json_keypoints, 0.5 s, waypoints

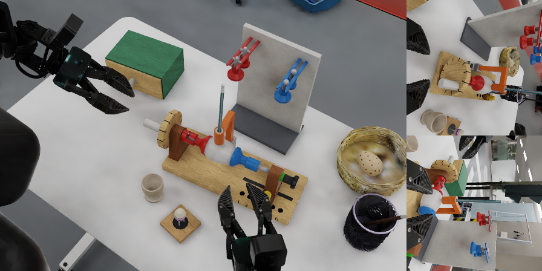R 418 -117 177, 70 70 -10, 71 -71 0, 31. L 477 219 140, 32 -76 -56, -91 -41 4, 39. Camera 18 -325 967, 47 34 -81, 59 -81 0
{"right": {"points": [333.9, -200.9, 189.1, 400.4, -98.5, 177.2, 436.6, -134.8, 177.0]}, "left": {"points": [439.2, 310.8, 207.3, 450.3, 207.0, 141.1, 504.4, 231.2, 138.9]}}

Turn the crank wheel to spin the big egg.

{"right": {"points": [333.7, -200.8, 189.1, 399.8, -97.9, 177.2, 436.8, -135.1, 176.9]}, "left": {"points": [446.8, 299.7, 209.2, 436.2, 194.1, 145.6, 495.1, 205.6, 144.9]}}
